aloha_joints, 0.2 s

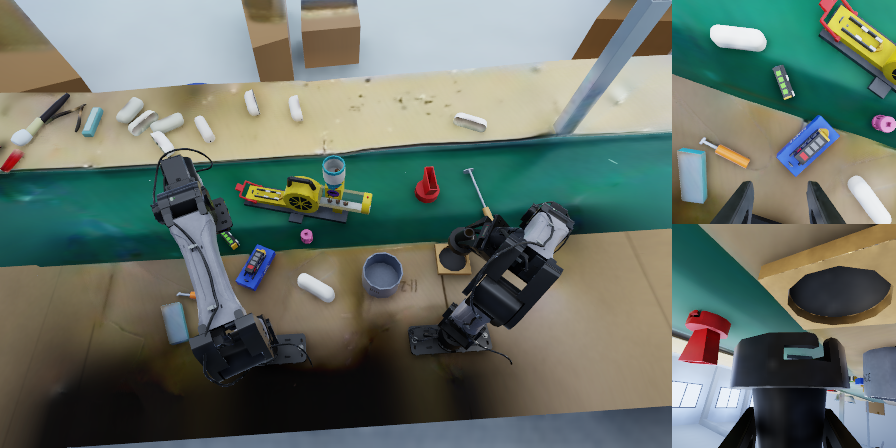R joints -47 81 51 -65 -43 70, 228 -296 107, 46 52 -72, -83 54 -14, 42. L joints 20 69 78 -77 1 1, 235 318 231, 35 12 -93, 33 -94 0, 36. Camera -193 49 982, 48 -1 -88, -6 -100 -2
[0.352, 1.203, 1.368, -1.342, 0.017, 0.013, 0.39, -0.825, 1.419, 0.897, -1.136, -0.756, 1.229, 0.46]

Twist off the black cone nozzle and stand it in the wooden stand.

[0.352, 1.203, 1.368, -1.342, 0.017, 0.013, 0.40, -0.826, 1.476, 0.832, -1.141, -0.728, 1.257, 0.00]
